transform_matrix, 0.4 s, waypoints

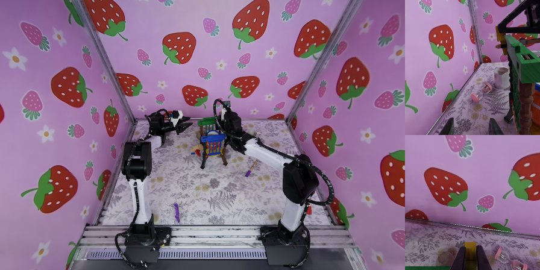R 510 -42 290, 97 17 -19, 17 -99 0, 11. L 529 133 220, 35 -94 0, -91 -34 -22, 34. Camera -124 55 882, 64 0 -77, 0 -100 -1
right matrix: 0.191 0.170 0.967 0.510 0.034 -0.985 0.167 -0.042 0.981 0.001 -0.194 0.290; gripper: 0.011
left matrix: -0.208 -0.914 0.349 0.529 -0.074 -0.342 -0.937 0.133 0.975 -0.220 0.003 0.220; gripper: 0.034

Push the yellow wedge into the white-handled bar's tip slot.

right matrix: 0.184 0.173 0.968 0.510 0.032 -0.985 0.170 -0.042 0.982 -0.001 -0.187 0.292; gripper: 0.021
left matrix: -0.206 -0.909 0.362 0.529 -0.075 -0.354 -0.932 0.132 0.976 -0.220 0.005 0.220
